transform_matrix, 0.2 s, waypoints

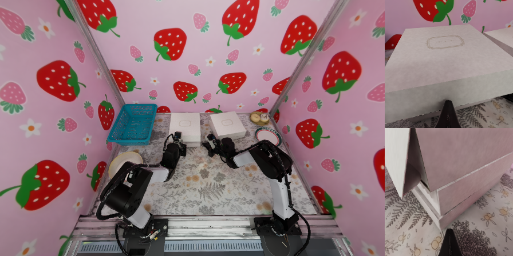R 438 7 33, 60 73 -32, 78 -63 0, 0. L 413 153 110, 93 -21 -31, -22 -98 0, 0. Camera -51 89 798, 64 -1 -77, -1 -100 0
right matrix: 0.200 0.776 0.598 0.438 0.253 -0.631 0.733 0.007 0.946 0.005 -0.323 0.033; gripper: 0.000
left matrix: 0.306 -0.222 0.926 0.413 -0.066 -0.975 -0.212 0.153 0.950 0.004 -0.313 0.110; gripper: 0.000

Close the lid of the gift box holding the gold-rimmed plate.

right matrix: 0.204 0.781 0.590 0.437 0.258 -0.624 0.738 0.006 0.944 0.001 -0.329 0.030
left matrix: 0.272 -0.239 0.932 0.419 -0.069 -0.971 -0.229 0.150 0.960 -0.002 -0.280 0.111
